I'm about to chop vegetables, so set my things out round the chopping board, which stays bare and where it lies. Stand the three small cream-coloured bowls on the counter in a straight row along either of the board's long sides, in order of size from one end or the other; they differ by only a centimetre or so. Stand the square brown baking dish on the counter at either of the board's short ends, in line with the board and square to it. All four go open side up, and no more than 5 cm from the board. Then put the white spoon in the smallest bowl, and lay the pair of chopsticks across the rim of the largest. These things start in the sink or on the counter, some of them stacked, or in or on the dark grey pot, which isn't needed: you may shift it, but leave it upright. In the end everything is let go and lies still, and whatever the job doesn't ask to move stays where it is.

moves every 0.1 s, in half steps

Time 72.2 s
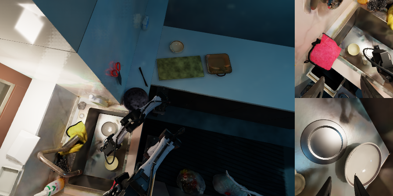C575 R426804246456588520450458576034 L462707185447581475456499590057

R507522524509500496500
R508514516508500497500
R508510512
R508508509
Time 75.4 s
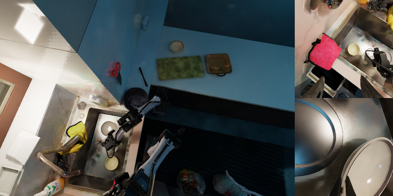C575 R424816255457587525450454573007 L462707185447581475456499590057

R497498492494500499494
R499498491493500500494
R499480491493500500494
R499462491494500499494
R499432491494500499494
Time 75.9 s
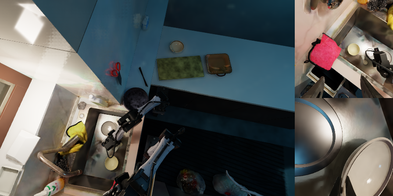C575 R425816256458587526449453572007 L462707185447581475456499590057

R497402488491502501494
R488374482489502505494
R472350473486502512494
R461364468484502516495
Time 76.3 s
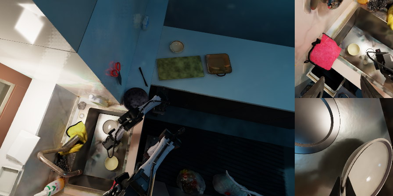C575 R428808257463589527446455571007 L462707185447581475456499590057

R463372470485502517495
R473384477487502513495
R475402481489502512495
R471412479487502513495
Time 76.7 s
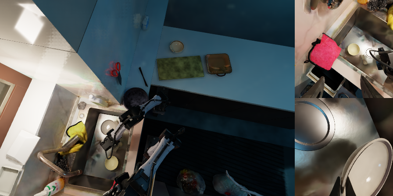C575 R428801256462589527446456572007 L462707185447581475456499590057

R471420479488502515495
R472426480490502514495
R472426480490502514495
R472426480490502514495
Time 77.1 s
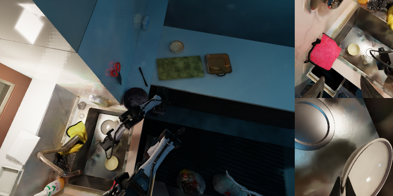C575 R428801257463589527446456572007 L462707185447581475456499590057

R471426479488502515495
R471426479488502515495
R470424477488502515495
R471426479488502515495
R470426477488502515495
R471424479488502515495
R470426477488504515495
R471426479488502515495
R470426477488502515495
R468426478488502515495
R470426477488502515495
R470424477488502515495
R468424478488504515495
R470424477488502515495
R469424475487502516495
R467424476487502516495
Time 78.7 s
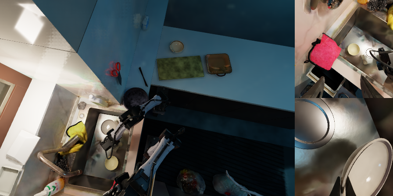C575 R428801257463589527446456571007 L462707185447581475456499590057

R467424476487502516495
R467424476487502516495
R467424476487504516495
R475398474486500515495
R482372474486496515495
R494336473485492513495
R489354473486492515495
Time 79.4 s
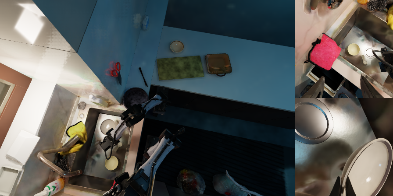C575 R429791257463590525445457571007 L462707185447581475456499590057

R496348473485490513495
R514348481487486509495
R532334486489482505495
R517360479487486509495
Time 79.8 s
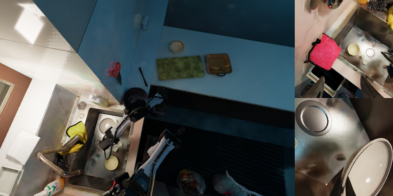C575 R432776258464591522441459569007 L462707185447581475456499590057

R520356477483484511495
R537358487486482507495
R555346496488478503495
R557334495486478507495
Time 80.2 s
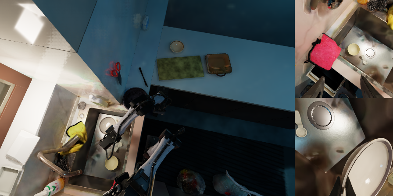C575 R439760259465592518435462565007 L462707185447581475456499590057

R560336500484476508495
R568348507483476507495
R574364517486478505495
R579374524486480505495
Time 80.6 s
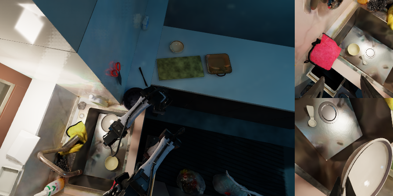C575 R449741263465593512428465560007 L462707185447581475456499590057

R582386532485482503495
R583396538485484503495
R580412540487486502495
R575424539487488502495
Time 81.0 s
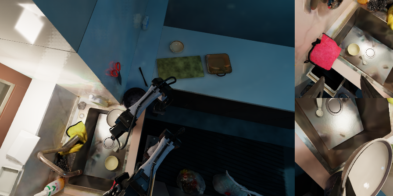C575 R462729272467594508424468556007 L462707185447581475456499590057

R562440531488490503495
R561450536488492503495
R563456547489496502495
R559460544488496501495
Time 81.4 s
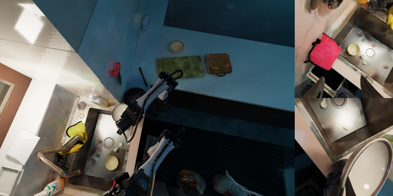C575 R471725279469595506422471555007 L462707185447581475456499590057

R551462550489500502495
R549470558489504502495
R546476561491506501495
R542476566489510502495
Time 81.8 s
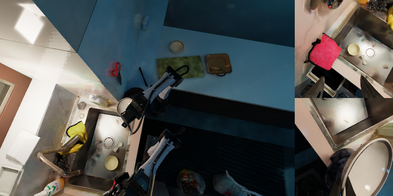C575 R478723289471596506423473557007 L462707185447581475456499590057

R539480568492512503495
R538484566492512503495
R533488567492514503495
R530492574493516504495
